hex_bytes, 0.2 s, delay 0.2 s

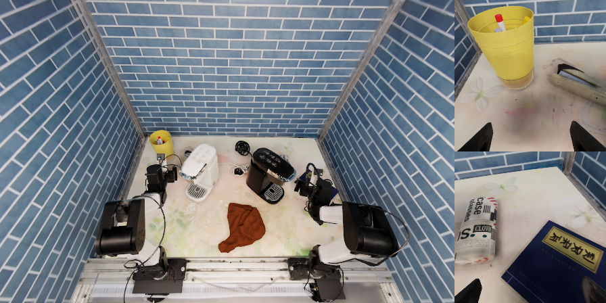R 422 817 479, 16 47 87, 98 3 -19, 93. L -291 769 528, -10 41 91, 99 7 8, 76. Camera 893, 1 77 64, 100 -2 0

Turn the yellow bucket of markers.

8008008008008008000009F26A38EB78A6DB7D7ADF
